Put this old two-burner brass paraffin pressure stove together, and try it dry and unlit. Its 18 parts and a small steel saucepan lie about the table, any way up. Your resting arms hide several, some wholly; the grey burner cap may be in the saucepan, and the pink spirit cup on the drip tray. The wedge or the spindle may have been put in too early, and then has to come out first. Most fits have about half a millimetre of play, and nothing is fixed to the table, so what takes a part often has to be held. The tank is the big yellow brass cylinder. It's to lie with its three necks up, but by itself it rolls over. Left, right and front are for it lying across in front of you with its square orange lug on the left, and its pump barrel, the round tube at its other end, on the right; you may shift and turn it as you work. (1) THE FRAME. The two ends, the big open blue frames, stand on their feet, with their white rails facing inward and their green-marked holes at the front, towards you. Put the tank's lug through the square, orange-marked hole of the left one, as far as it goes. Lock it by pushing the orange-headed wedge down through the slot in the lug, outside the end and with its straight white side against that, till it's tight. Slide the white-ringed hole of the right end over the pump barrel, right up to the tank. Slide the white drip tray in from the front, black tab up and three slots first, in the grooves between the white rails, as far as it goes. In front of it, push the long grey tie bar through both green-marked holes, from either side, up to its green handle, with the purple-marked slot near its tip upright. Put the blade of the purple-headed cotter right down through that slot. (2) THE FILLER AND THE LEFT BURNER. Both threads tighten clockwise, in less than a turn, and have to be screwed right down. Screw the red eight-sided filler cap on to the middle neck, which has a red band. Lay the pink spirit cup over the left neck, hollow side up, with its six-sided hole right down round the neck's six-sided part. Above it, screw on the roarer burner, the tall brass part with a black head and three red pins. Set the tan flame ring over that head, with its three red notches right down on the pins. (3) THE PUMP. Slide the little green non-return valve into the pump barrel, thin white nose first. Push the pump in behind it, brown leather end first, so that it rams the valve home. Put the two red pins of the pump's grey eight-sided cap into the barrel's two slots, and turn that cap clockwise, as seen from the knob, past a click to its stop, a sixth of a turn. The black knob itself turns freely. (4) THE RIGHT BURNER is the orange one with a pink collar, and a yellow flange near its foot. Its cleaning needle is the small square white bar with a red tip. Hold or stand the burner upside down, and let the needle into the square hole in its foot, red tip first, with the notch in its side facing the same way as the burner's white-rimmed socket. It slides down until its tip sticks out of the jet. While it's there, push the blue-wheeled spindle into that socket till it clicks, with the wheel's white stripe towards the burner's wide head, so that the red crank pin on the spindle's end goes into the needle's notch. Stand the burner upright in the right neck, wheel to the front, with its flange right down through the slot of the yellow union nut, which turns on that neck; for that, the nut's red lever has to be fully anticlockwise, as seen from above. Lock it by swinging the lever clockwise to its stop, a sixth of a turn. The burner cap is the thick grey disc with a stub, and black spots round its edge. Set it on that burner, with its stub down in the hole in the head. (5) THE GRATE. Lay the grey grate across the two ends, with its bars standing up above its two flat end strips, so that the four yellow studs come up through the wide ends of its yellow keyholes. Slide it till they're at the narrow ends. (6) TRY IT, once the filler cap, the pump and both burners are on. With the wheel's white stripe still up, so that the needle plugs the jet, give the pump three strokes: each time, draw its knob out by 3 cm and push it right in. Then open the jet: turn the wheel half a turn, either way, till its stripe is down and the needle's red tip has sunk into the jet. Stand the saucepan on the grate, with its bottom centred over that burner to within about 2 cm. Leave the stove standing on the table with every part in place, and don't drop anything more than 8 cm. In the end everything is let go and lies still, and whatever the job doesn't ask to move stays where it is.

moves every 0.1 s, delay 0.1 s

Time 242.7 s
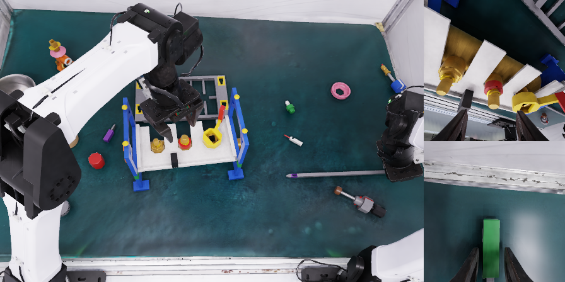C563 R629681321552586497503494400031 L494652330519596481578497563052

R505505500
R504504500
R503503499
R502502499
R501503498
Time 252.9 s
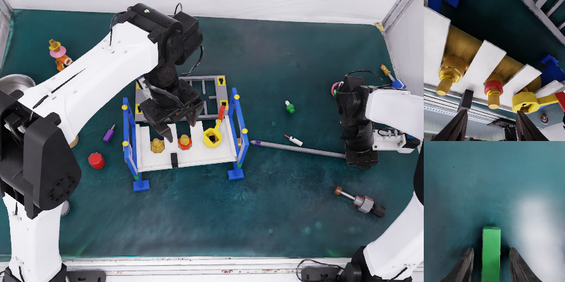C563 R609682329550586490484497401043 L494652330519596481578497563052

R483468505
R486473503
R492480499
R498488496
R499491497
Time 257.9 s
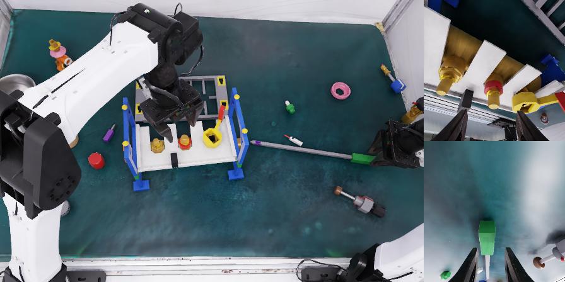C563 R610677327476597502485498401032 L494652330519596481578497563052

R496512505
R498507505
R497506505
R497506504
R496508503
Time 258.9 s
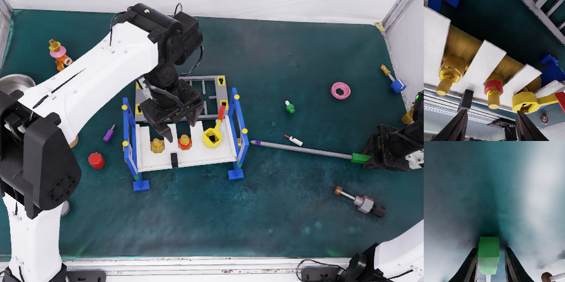C563 R609683328476597502485499401032 L494652330519596481578497563052

R497502502
R497502502
R497502502
R497502502501500500493
R497502502501499500493
R498502501500499500495
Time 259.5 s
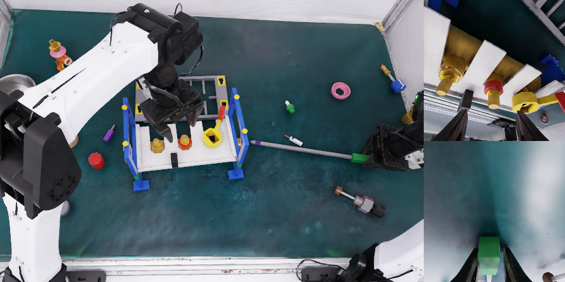C563 R609683328476597503484499401028 L494652330519596481578497563052

R499502501
R499502501
R499502502
R499502502501500500490
R499502501501500500490
R499502501501500500494
hold
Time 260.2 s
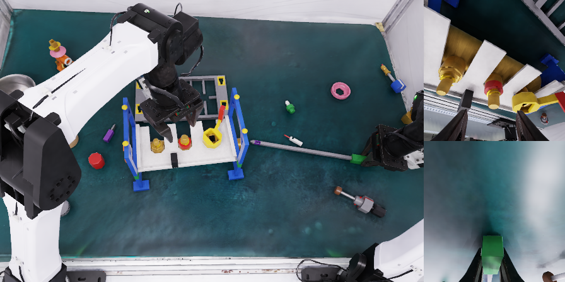C563 R608683328476597502484499401019 L494652330519596481578497563052

hold
hold
R500502501500500500481
hold
hold
hold
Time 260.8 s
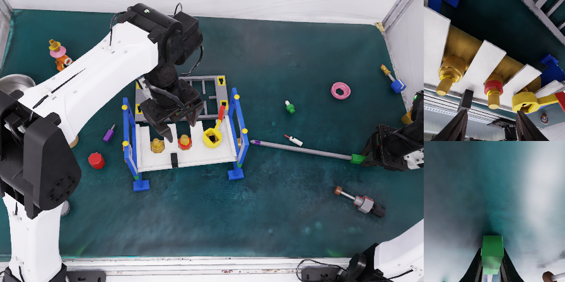C563 R608683328476597502484499401019 L494652330519596481578497563052

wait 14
R500488502 L507486496507503502500
R501475503 L514472492514506504500
R503461509502499499490 L517466489518508506500
R506449512 L518461486520508505500
R507445511503500499490 L511465488519506505500
R503442505502498499490 L505475488518504507500
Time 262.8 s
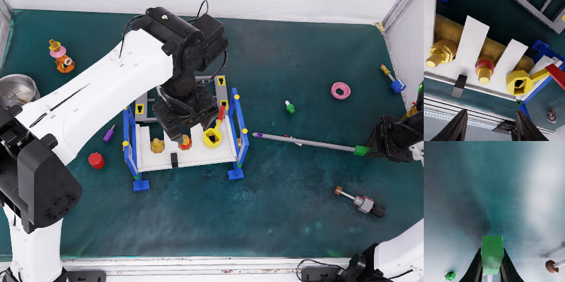C563 R609676333477597505485501401019 L501645325513599493584492553052

R499440499501496500490 L504483489518503508500
R496438497501494500490 L504488488517504508500
R489450491500488500490 L508495484520505509500
R482464484499482501490 L509500482522506511500
R477489476496480502490 L508506483523506511500
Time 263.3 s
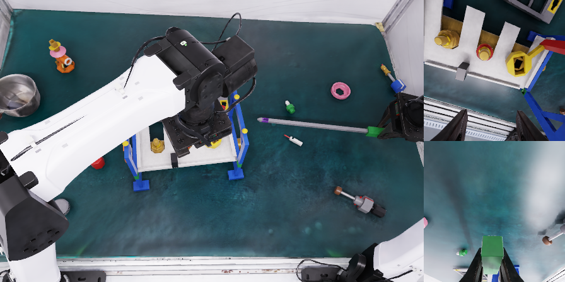C563 R609662337477597505492503400019 L504642317502599510590494543052

R479506474496480502490 L508508488522506509500
R483514475497482502490 L505508494521504507500
R491505484500488500490 L506511493522505507500
R499493496504493499490 L508514490525506507500
R503487501505496498490 L511516486526508507500
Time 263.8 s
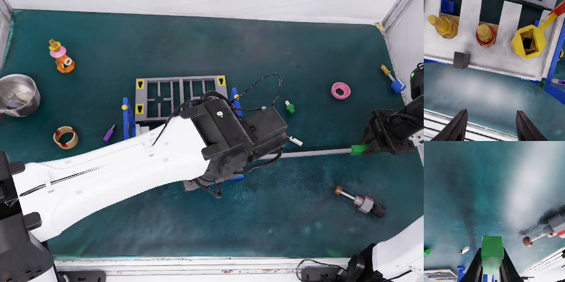C563 R601669329473596492512495401019 L506650306489595529595502531052

R503486499504498499490 L514517486527509506500
R502485497503499499490 L518513489528509504500
R502485496 L520511490529510503500
R502486496 L526508489529510501500
R501490496 L527508490527509501500
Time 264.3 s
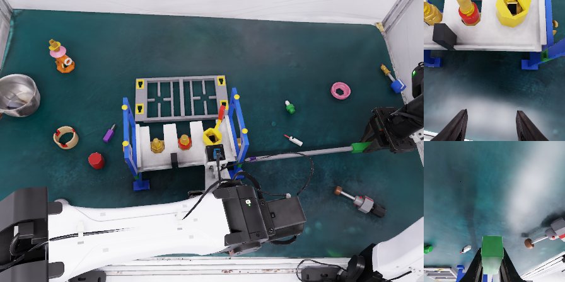C563 R602667330475597495515499401019 L512658295487583555599506514052

R500495496 L523505495522506499500
R501498498 L520500498519505498500
L517497498516504497500
R502499501 L516497498514503498500
R501499502 L514497498512503498500
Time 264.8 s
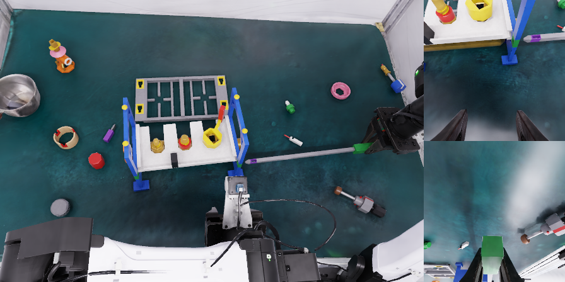C563 R601666329475597495515499401019 L520661290494570571600504505052

R501499503 L514497498511502498500
R501499503 L514494499510502497500
R501499502 L514494499509502497500
L513495499509502498500
L513495498509502498500
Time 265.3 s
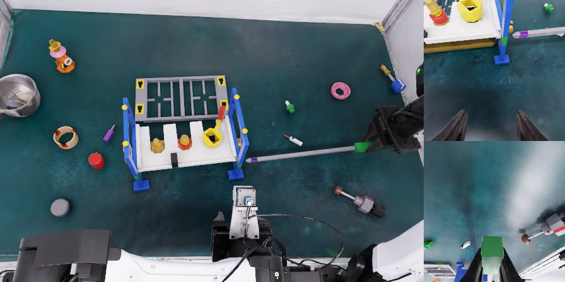C563 R602665329475597495515499401019 L523661288496565576600503502052

L511496500508502498500
L508496501506501498500
L506495502505500498500
L505495503505500498500
L505495503505500499500
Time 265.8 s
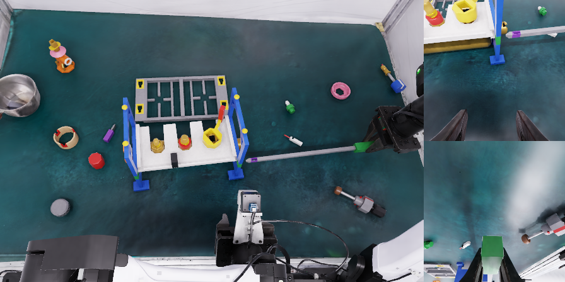C563 R602665329475597495515499401019 L525661287498563578600502500052

L504496503505500499500
L504497502504500499500
L502498501
L502499500
hold
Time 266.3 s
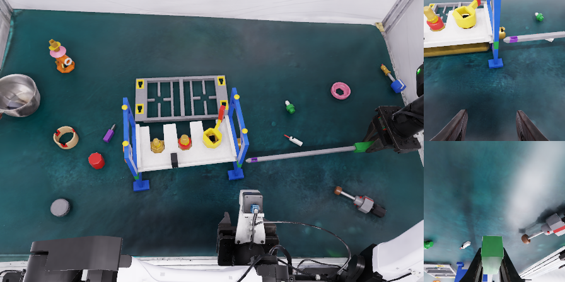C563 R602665329475597495515499401019 L526660288498560580600502501052

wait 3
R497502499
R494503498
R494503498
R493504497499500500490
R491503497
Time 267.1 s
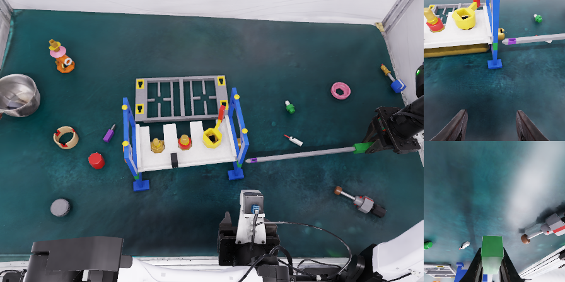C563 R602666329475597495515499401019 L526660288499559580600501501052

R491503498
R493502498
R496500500
R497500500
R496500500
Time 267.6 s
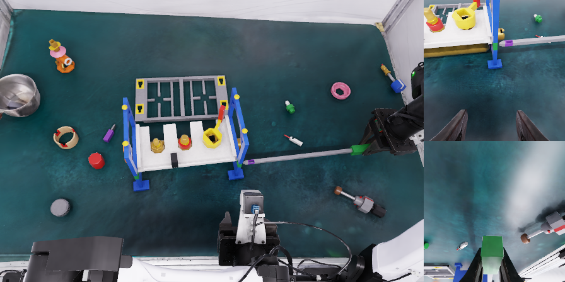C563 R600666328474596493515497401019 L526660288499559580600501501052

R496500500
R497499500
hold
hold
hold
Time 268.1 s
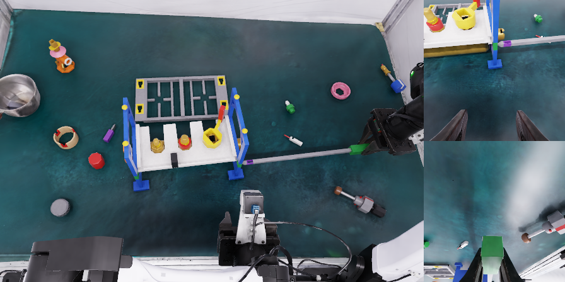C563 R600666328475597495515498401019 L526660288499559580600501501052

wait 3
R498500500
R497500500
R496500500
R496500500
R495500499499501501490
R495500499
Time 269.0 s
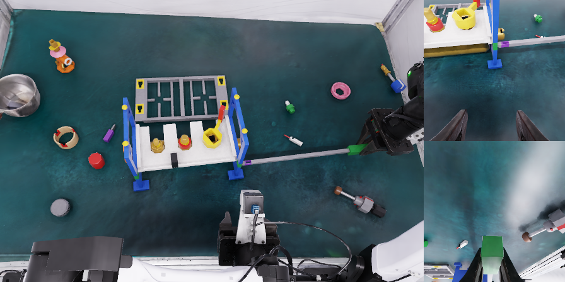C563 R598666328475597494515498401019 L526660288499559580600501501052

R495500499
R495500499
R495500499
R495500499
R496500499
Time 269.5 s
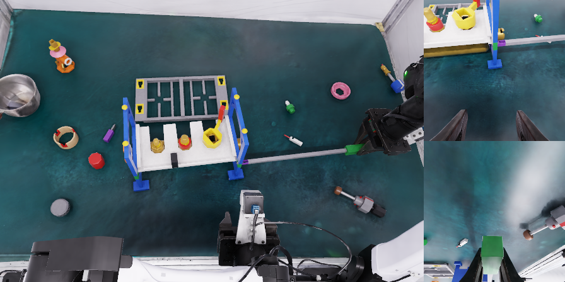C563 R597666328475597494515498401019 L526660288499559580600501501052

R498500499
hold
hold
hold
R496500500 L490488503499504504500
R492500500 L481477507498507508500
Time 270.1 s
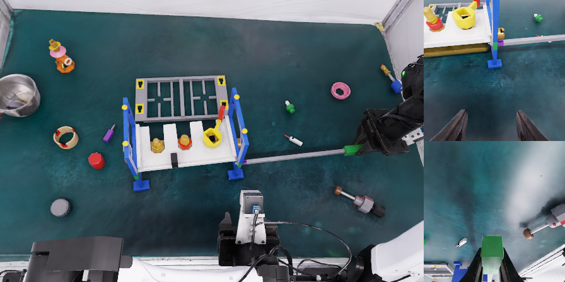C563 R596666328474596494515497401019 L526660288499560580600502500052

R489500499 L472467510497509511500
R492500500 L476467508497508508500
R492500500 L471468512496508510490
R491501500 L465473513494510514490
R489501499 L459474515493511516494
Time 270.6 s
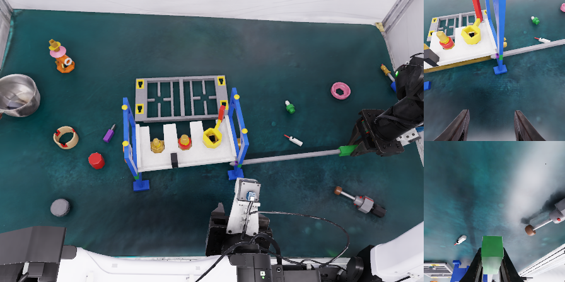C563 R592666327475596494515497401019 L520651290502563578599509491045

R492500500 L468478511495509512500
R492500500 L468479510494510511491
R491500500 L464483511492511513491
R489501499 L458482514490512514495
R488501499 L455479514489514512500
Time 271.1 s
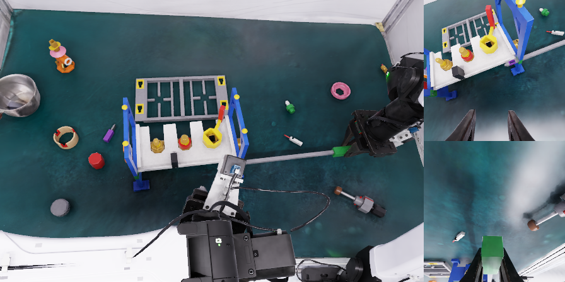C563 R589666327474596494515497401019 L509642295501569572596521479034

R488501499 L455480511488516511500
R489501500 L458485508488517510500
R486501500 L459486506487518508500
R484501499 L459488505487520507500
R484501499 L463490503488520506500
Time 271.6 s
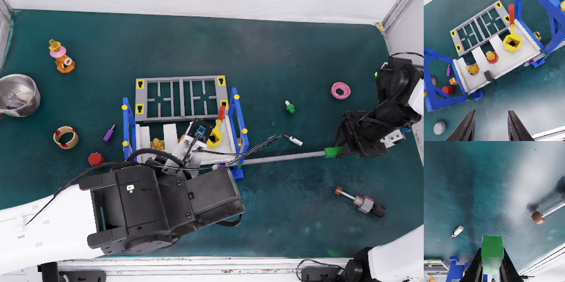C563 R583666326474596494515497401019 L492633302503579562590525463034

R483500499 L464489500490522503500
R482500498 L464489498490525501500
R485501499 L470491497492522500500
R483501498 L471487496495525497500
R481501498 L473487494497529495500
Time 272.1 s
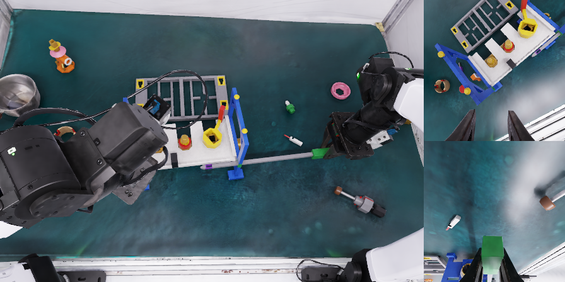C563 R576666325475597494516498401019 L476627305513585550581521445034

R484501499 L479490494498524495500
R483501499500501501490 L481487492502526493500
R481501498 L483487492504529492500
R476501498 L476488499508530490500
R473500498 L476489502512532489500
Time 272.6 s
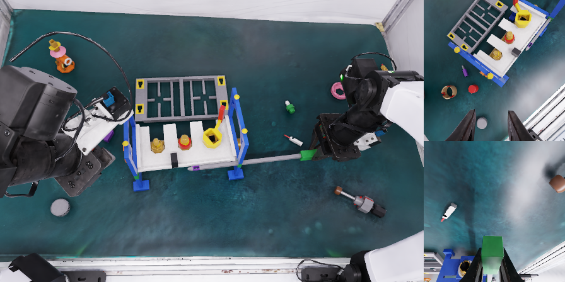C563 R569666324475597494516498401019 L462623306528585545569515429034

R477500498 L485503507511532488500
R480500498 L493513513509530487500
R483501498 L497519518507528485500
R488501499 L503511515508522488500
R488501500 L505514516508519488500
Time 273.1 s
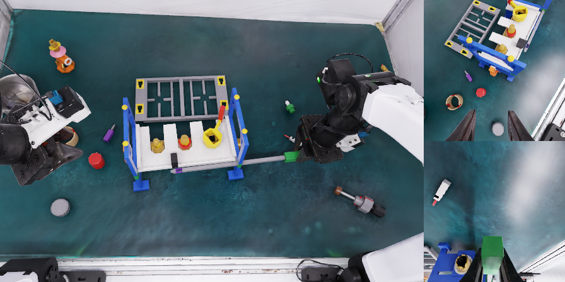C563 R560666323475597494516498401019 L450628311546580538554508416034

R487500500 L506517516508516488500
R484500500 L503524520506514486500
R488500501 L501519518505511488500
R488500501 L504520516507511489500
R487500501 L507521515508511488500
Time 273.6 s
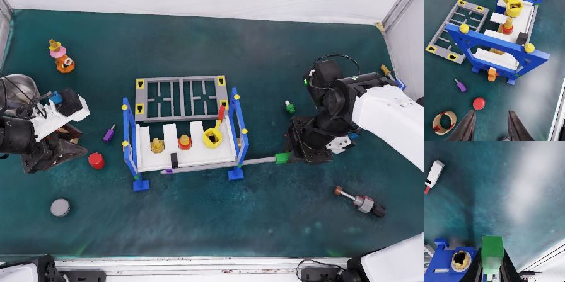C563 R555666322475596494516498401019 L448640317560575528542500409034

R483500500 L507530515506511487500
R487500501 L506523513505509489500
R487500501 L508523512507509489500
R487500502 L511524510508510488500
R484500501 L512530509507510487500
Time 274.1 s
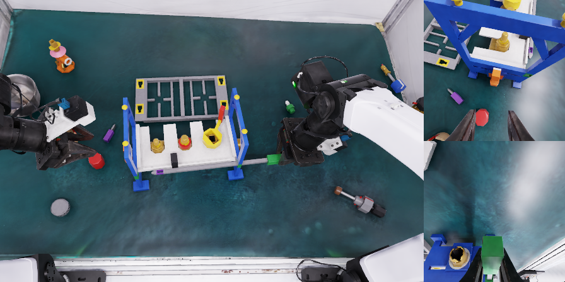C563 R550666321474596494515498401019 L449653322569569520532496405034

R487500502 L511524508507509489500
R492500503 L511518507509508490500
R496501504 L512512506510507490500
R497501504 L513513503508506490500
R498501504 L512511501507505490500
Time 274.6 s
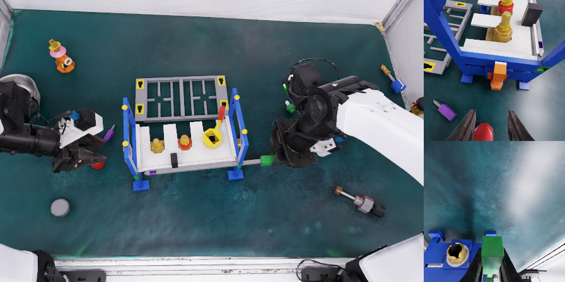C563 R546666320474596494515498401019 L451665324576564514522495403034

R498501504 L511507501507505491500
R498500504 L511504501506504491500
R498501504 L510502500506504492500
R498501504 L510502499505503492500
R499500504 L510502498504503492500
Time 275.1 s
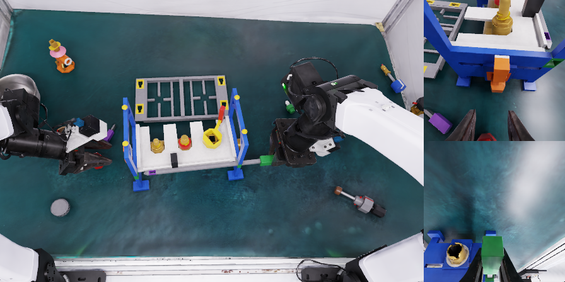C563 R546666320475596494515497401019 L453671325579560513517498402034

R499500504 L510502498503503492500
R499500504 L509500498503502493500
R499500504 L508497498503502493500
R499501503 L507494498503501493500
R499501502 L507494497502501494500
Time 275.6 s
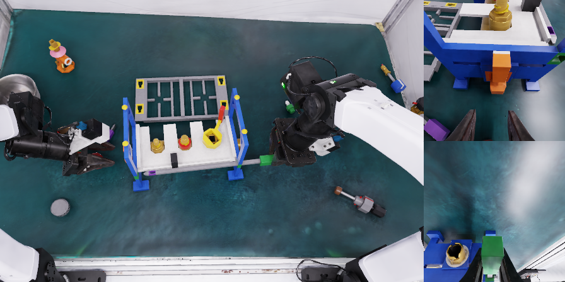C563 R546666320475597493515497401019 L454673325580559511515499401034

R500501502 L507494497502500494500
R500500502 L507494497502500494500
R500500502 L506494497502500495500
R500500502 L504494499502500496500
R500500502 L502495501
